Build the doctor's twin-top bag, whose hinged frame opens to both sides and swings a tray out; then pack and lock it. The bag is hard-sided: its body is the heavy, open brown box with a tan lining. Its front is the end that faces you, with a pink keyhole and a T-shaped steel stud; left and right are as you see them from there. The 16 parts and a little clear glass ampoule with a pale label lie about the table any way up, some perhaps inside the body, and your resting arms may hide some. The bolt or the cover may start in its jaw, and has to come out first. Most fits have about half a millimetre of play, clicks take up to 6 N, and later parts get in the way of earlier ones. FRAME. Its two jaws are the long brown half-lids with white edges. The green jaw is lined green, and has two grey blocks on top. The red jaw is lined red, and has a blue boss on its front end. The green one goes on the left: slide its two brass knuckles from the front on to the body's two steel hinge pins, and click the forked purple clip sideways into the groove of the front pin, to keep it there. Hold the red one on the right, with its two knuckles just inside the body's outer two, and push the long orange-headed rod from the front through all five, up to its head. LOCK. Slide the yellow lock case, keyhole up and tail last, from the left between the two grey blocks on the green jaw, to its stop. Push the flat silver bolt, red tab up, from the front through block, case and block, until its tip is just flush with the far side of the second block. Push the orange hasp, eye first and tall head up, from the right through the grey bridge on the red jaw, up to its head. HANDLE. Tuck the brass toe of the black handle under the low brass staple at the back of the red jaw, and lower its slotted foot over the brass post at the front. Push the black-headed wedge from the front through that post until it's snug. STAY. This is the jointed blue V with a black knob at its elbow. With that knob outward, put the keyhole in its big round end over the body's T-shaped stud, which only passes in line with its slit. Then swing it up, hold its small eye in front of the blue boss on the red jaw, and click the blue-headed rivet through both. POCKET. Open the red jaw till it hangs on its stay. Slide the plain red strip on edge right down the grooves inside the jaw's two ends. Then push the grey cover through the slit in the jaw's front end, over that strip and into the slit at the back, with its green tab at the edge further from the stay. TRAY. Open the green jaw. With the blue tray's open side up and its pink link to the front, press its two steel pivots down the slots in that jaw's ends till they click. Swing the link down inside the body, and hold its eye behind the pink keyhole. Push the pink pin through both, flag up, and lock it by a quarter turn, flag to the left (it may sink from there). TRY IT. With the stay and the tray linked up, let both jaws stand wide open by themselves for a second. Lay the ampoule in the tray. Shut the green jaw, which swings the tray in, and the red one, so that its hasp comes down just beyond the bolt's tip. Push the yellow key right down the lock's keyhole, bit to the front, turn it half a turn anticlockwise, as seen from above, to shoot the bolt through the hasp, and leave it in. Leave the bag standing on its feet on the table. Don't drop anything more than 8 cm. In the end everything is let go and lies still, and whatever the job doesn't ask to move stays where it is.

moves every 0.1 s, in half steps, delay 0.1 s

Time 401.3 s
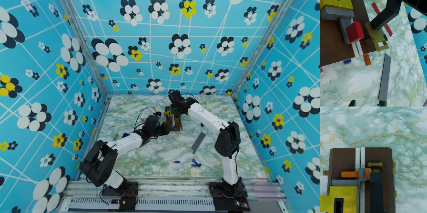C549 R526680392497582558600501504012 L514688360573551546567431472023

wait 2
R503502505
R504502509
R503502512
R502502511
R502502511
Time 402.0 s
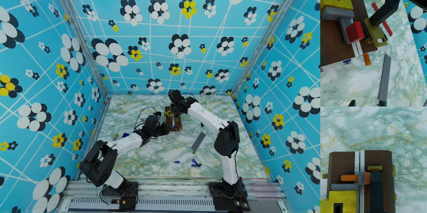C549 R527679394497581558600502503012 L514688360573551546567431472023

R503502508
R502500503
hold
hold
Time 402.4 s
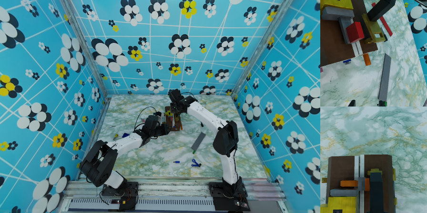C549 R526680395497581558600502503012 L514688360573551546567431472023

hold
R502500499500500500509
R500502500
hold
hold
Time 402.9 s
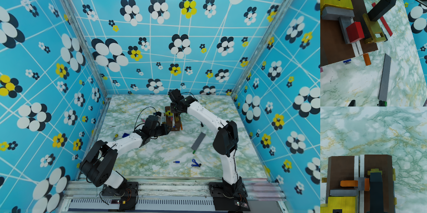C549 R526680395497581558600501504012 L514688360572551546567431472023

R500504500
R499504498
R497506495
R495508492497500499500
R495508492
R496510491
R498512489
R497514488496500501500
R498516487
R499516484494500499500
R499518484493500500500
R500518481492500498500
R500518481492500498500
R500518481492500498500
R500518481492500498500
R500518481492500498500
R500518481492500498500
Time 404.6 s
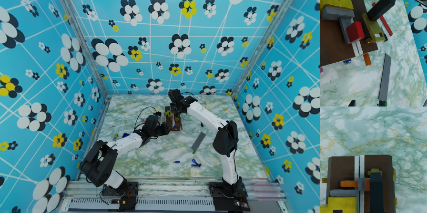C549 R526680396497581558600502503012 L514688360572552546567431472023

R500518481492498498500
R501518483493498497500
R501518483493498497500
R502514484493498497500
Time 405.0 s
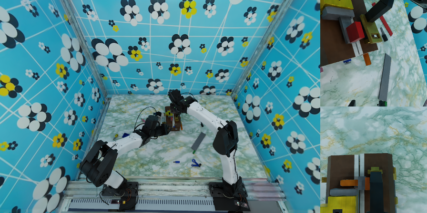C549 R526680395497581558600502503012 L514688360572552546567431472023

R502514484493498497500
R502514484493498497500
R502514484493498497500
R502514484493498497500
R502514484493498497500
R500514486493498497500
R500512488494498499500
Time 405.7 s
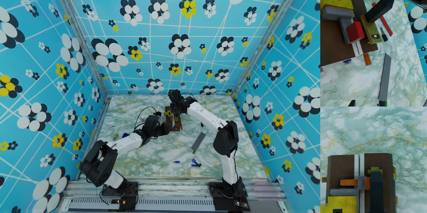C549 R526680395497581558600502503012 L514688360572552546567431472023

R500512488494498499500
R500512488494498499500
R501512490494498499500
R501512490493498497500
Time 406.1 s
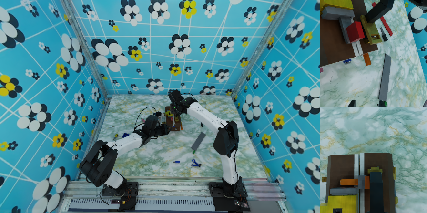C549 R526680395497581558600502503012 L514688360572552546567431472023

R501512490493498497500
R501512490493498497500
R501512490493498497500
R501512490493498497500
R501512490493498497500
R501510490
R502506492
R502508489495498496500
R502506492496500498500
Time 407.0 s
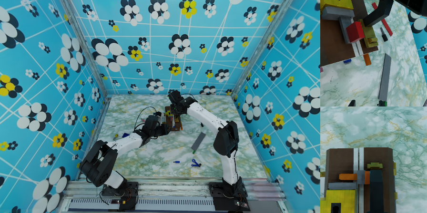C549 R526681393497583556600501503012 L514688360572552546567431472023

R502508492
R503508491
R502508492
R502504496
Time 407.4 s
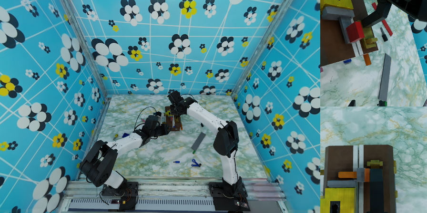C549 R526682393497583555600501504012 L514688360572552546567431472023

R501502497
R500502500501502502500
hold
R498504501
R499502503
R498502504502502503500
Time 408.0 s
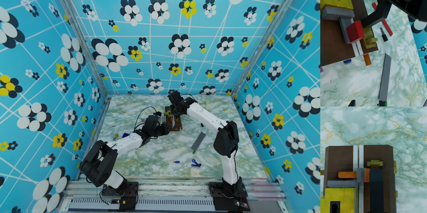C549 R526682393497583556600501503012 L514688360572552546567431472023

R498502504
hold
R498500504
R498502504
R498502504
R498502504
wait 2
R499500503501500502514
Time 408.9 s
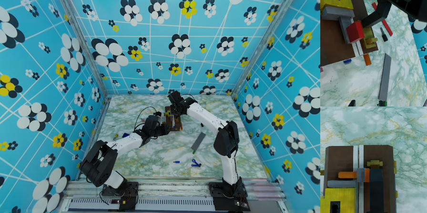C549 R526682393497583556600501503012 L514688360572552546567431472023

R501500502500500500514
R499494506503500501509
R494482516509502503500
R490480521511502505500
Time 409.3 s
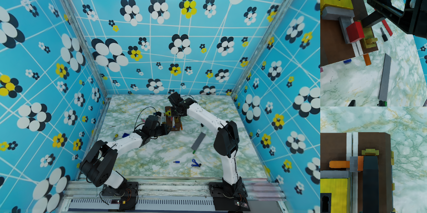C549 R528685390499586551600499504025 L514688360572552546567431472023

R488478522512502507500
R489478524512502507500
R489476527513502506500
R489476527514502507500
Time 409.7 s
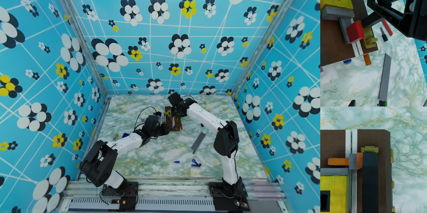C549 R528685389500586550600498504025 L514688360572552546567431472023

R489476527514502507500
R489476527514502507500
R489476527514502507500
R489476527514502507500
R489476527514502507500
R489476527513502506500
R493480522511502505500
R495482518509502503500
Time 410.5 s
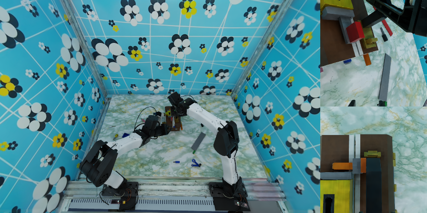C549 R527684390498585552600500504025 L514688360572552546567431472023

R497486514507502503500
R497486514507502503500
R499486513506502501500
R499486513506502501500
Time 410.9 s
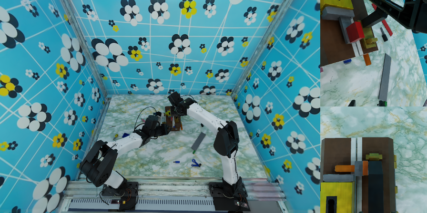C549 R527684391498585553600500504025 L514688360572552546567431472023

R499486513506502501500
R499488510
R499490510
R499492510
R501492509
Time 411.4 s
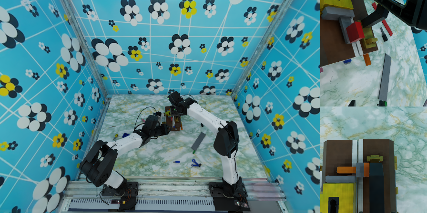C549 R527683391497584554600501504025 L514688360572552546567431472023

R501492509
R501494509
R501494509
R501484502
R501476494
R501456487
R503436479
R531426492497500495500
R559428507489500490500
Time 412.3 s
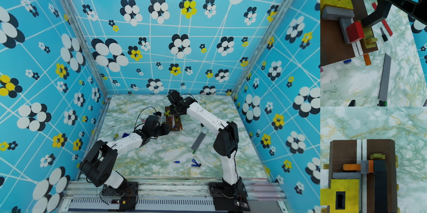C549 R525679390497584554600501504025 L514688360572552546567431472023

R574444514484500487500
R593494513474496482500
R598538503464492478500
R590552496461488480500
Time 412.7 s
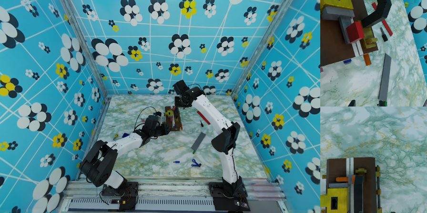C549 R535667395500585553600500501025 L514688360572552546567431472023

R584550497465488487500
R582546497468488492500
R578544494472488494500
R575556494469488496500
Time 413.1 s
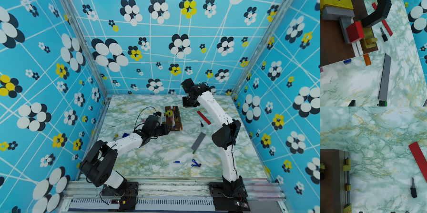C549 R549673397504592540600494503025 L514688360572552546567431472023

R571566492466486496500
R566568490465486497500
R564572484463488498500
R563570483460488500500
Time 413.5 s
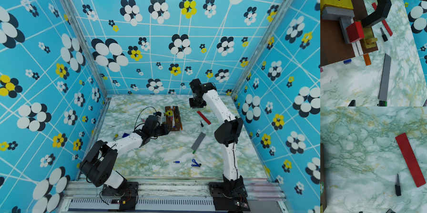C549 R561682397506596527599492507025 L514688360572552546567431472023

R557560482463490503500
R556560480467490505500
R549558473470490505500
R542554473476490506500
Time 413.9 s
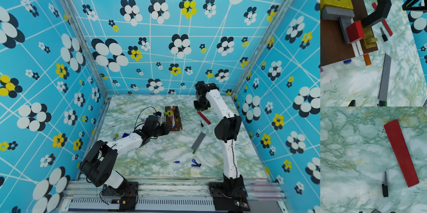C549 R571691398506599513599493509025 L514688360572552546567431472023

R531546477480492506500
R522544483484492508500
R515532490490494507500
R513534491490494507500
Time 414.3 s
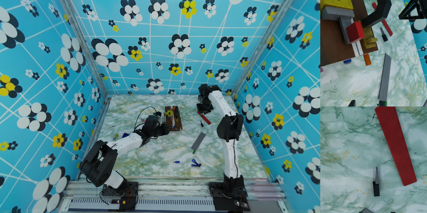C549 R577698395504600505599496511025 L514688360572552546567431472023

R511528491492496505500
R509524492492496505500
R506526491492496505500
R503526491493496504500
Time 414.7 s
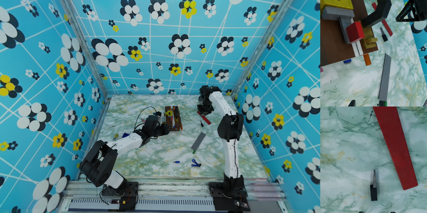C549 R578701395503600503599497513025 L514688360572552546567431472023

R505530489493498504500
R503528491493498504500
R503514493496498505500
R504506495
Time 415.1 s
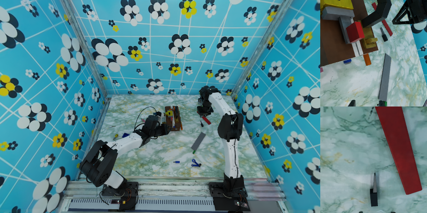C549 R578704395503600502599497513025 L514688360572552546567431472023

R503504491495498503500
R505504489495498503500
R504504488495498503500
R504504488495498503500
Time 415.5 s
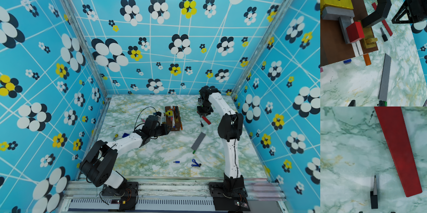C549 R578705395502600503599497513025 L514688360572552546567431472023

R504502488493498504500
R505500489495498503500
R505500489495498503500
R505498489495498503500
R505498489495498503500
R505500489495498503500
R505500489495498503500
R505500489495498503500
R505498489495498503500
R505498489495498503500
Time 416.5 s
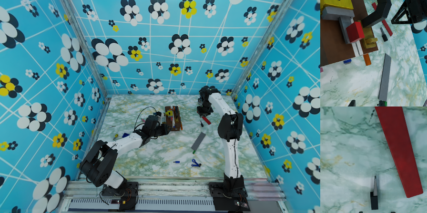C549 R578705395502600502599498513025 L514688360572552546567431472023

R503500491495498503500
R502498489
R502498489
R502500489
R502498489
R502500489
R502500489
R502500489
R502500489
R502510489
R504520488
R504538488
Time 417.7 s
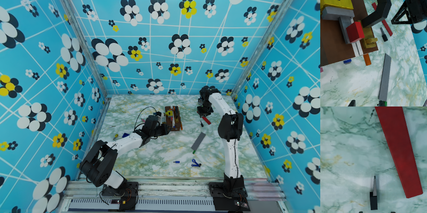C549 R578706395502600501599498514025 L514688360572552546567431472023

R503544493
R502532499
R501524504
R501518504
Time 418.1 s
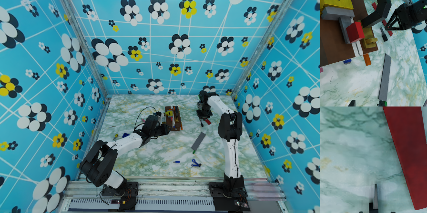C549 R579714393502600498599498514025 L514688360572552546567431472023

R501518502
R502514499
R502508499
R502508499
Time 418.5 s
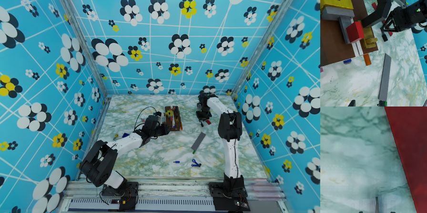C549 R579718393502600499599498514025 L514688360572552546567431472023

R502506499
R502510499
R502508496
R502504496
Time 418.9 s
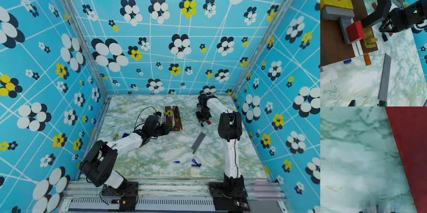C549 R578720394502600501599498514025 L514688360572552546567431472023

R503502493
R503500493
R502500492
R502500492
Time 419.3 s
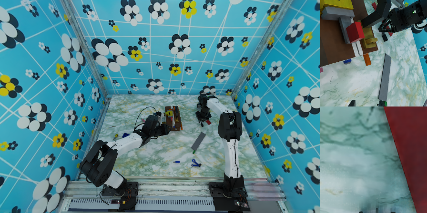C549 R578720394502600501599498514025 L514688360572552546567431472023

R502500492
R502500492
R502500492
R502500492
R502500492
R501498494
R501498494
R501498494
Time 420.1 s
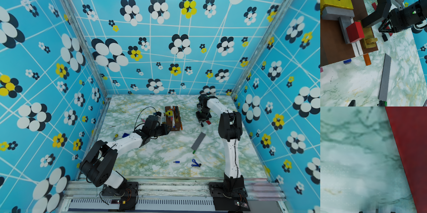C549 R579721394501600501599499514025 L514688360572552546567431472023

R501498494
R501498494
R501498494
R501498494
R501498494
R501498494
R501498494
R501498494
R502498496
R502498496
R501498497
R501498497
R501498497
R501498497
R501498497
R501498497
R501498497
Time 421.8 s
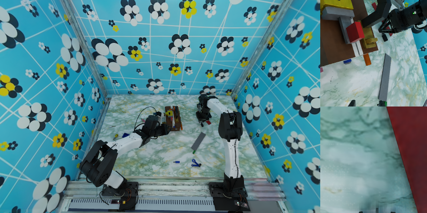C549 R579721393500600500599500514025 L514688360572552546567431472023

hold
R501498504
R501498504
R501498504
R501498504
R501498504
R501498504
R501498504
R501498504
R501498504
R501498504
R501498504
R501498504
R501498504
R501498504
R501498504
R501498504
R501498504
R499498503
R499498503
R499498503
R499498503
R499498503
R499498503
R499498503
R499498503500500500474
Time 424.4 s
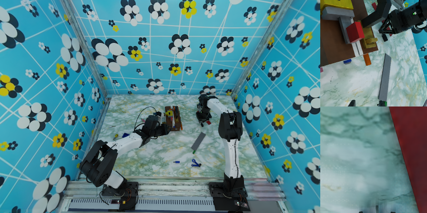C549 R579721393500600499599500514025 L514688360572552546567431472023

R499498503500500500474
R499498503500500500490
hold
hold
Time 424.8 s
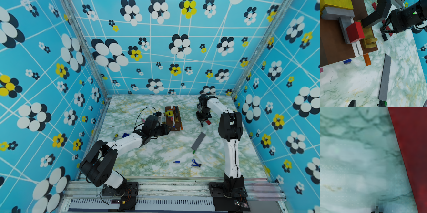C549 R579720393500600500599500514004 L514688360572552546567431472023

hold
hold
R499502496
R501504494
R501504494
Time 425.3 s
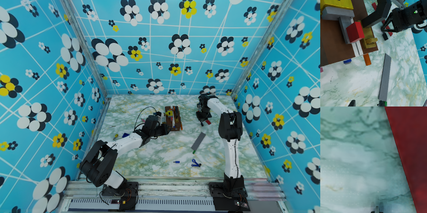C549 R579720394500600500599500514004 L514688360572552546567431472023

R499504496
R499504496
R499504496
R499504496
R501504497
R501504497
R501504497
R501504497
R501504497
R501504497
R501504497
R501504497
R501504497
R499504498
R501504497
R501504497
R501504497
R501504497
R501504497
R501504497
R499504498
R498492497 L503496493
R495480496 L505494489
R490456499 L505486482
R484434505504500502497 L504478476
R467420515509506511497 L505470471499498503500
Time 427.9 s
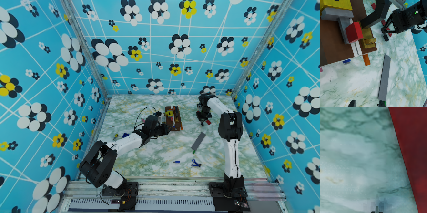C549 R579717393500600499599500514004 L514686360572551546567431472023

R447422511512510518497 L505468471
R430418510515514523497 L503470472498496504500
R418410513519514528497 L502466477498494504500
R414398518521516532497 L501464480501492504500
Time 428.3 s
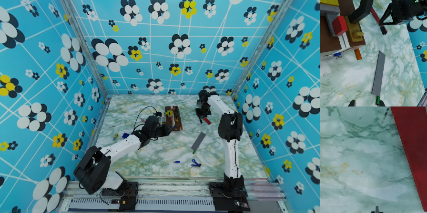C549 R574710395495600502599505510004 L515682355572551546567432471023

R413392521525516534497 L501460480501492504500
R435414514518512527497 L498472487499494503500
R436414508518512527497 L500472488498494504500
R431412512517512530497 L498472487498492504500
